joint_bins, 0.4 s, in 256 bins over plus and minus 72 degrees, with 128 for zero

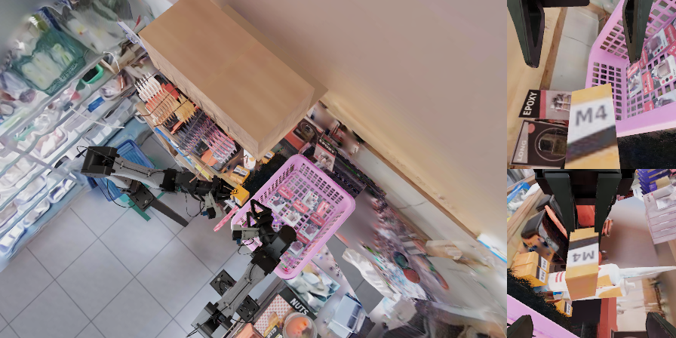R joints 3 66 44 -15 -66 -105, 266 -140 240, 26 93 -24, 39 13 91, 81. L joints -55 84 41 34 -2 68, 265 -56 221, 60 -79 -16, -39 -11 -91, 21. Camera 120 -297 1501, 20 19 -96, 70 -71 0

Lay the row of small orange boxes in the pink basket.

142 133 122 157 142 147 226 128 128 128 127 128 128 44
